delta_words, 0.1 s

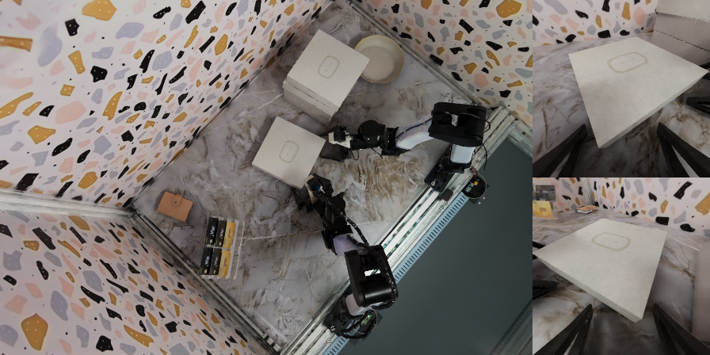R 208 1142 300, -91 41 -3, -3 0 100, 79. L 135 1140 162, -49 44 75, 84 1 54, 92. Camera 1164, 0 99 16, 100 0 0

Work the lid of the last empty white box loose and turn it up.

R left 7 up 4 near 4 tipaway 0 open 1 L left 1 away 8 tipaway 0 open 1
